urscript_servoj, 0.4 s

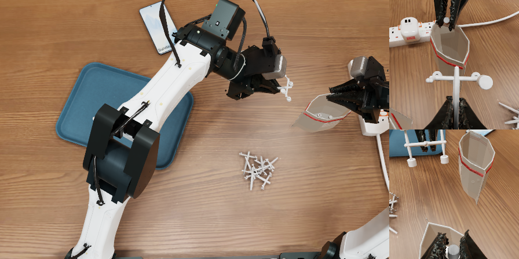R joints -27 110 82 -71 -57 -99, 353 -272 162, 31 78 -54, 92 -39 -3, 8. L joints -32 131 114 -48 54 59, 370 -139 168, -22 -82 -53, -97 24 3, 4. Camera 30 40 900, 32 -1 -95, -3 -100 0
servoj([-0.4769, 1.9146, 1.4283, -1.2352, -0.9910, -1.7198]) # right
rq_move(232) # right
servoj([-0.5548, 2.2810, 1.9835, -0.8437, 0.9470, 1.0299]) # left
rq_move(243) # left

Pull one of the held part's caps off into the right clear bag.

servoj([-0.5371, 1.9889, 1.4157, -1.2387, -0.9823, -1.8184]) # right
rq_move(255) # right
rq_move(255) # left
